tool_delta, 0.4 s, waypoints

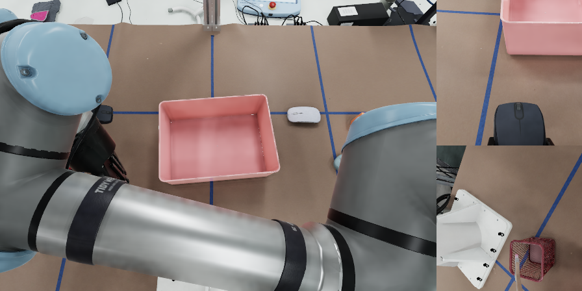R -168 452 59, 28 84 -46, -42 54 73, 6. L -354 577 306, 50 86 6, 11 0 -99, 53. Camera 684, 1 94 34, 100 -1 0

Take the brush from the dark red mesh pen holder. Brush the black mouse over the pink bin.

R501499495500500500494 L500500497500500500460
